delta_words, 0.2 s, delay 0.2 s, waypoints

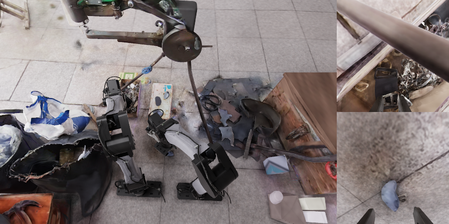R 1 909 283, -1 100 3, 62 -2 78, 49. L -224 915 507, -2 92 38, 67 -27 69, 20. Camera 965, 1 89 46, 100 -1 0

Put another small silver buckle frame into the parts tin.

R down 10 near 8 tipnear 2 tipright 1 close 1 L left 5 down 3 away 7 tipaway 2 open 11
